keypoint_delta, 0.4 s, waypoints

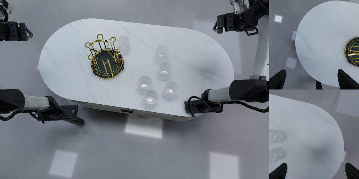R 384 543 483, -3 88 47, 100 -1 9, 94. L -496 538 450, 0 86 51, 100 -1 1, 86. Camera 854, -1 94 35, 100 2 0

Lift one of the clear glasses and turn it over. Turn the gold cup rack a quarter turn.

R454534513488503479485505503 L521516503524488477575495528
